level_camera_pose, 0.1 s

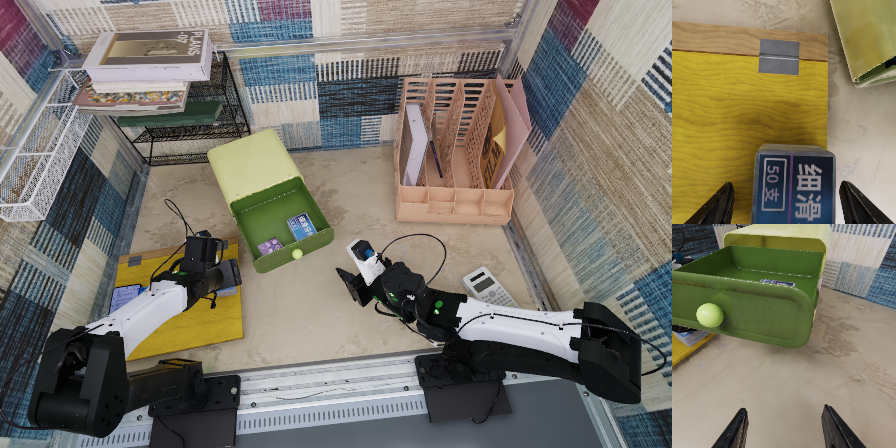R 14 728 368, -65 32 69, 73 -1 69, 50. L -318 846 402, -5 86 52, 97 -8 23, 72. Camera 901, -2 84 55, 100 2 0
R503682342435532569573499569050 L420712351495586552597492523072

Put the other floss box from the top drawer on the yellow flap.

L421698350496586551597491523073
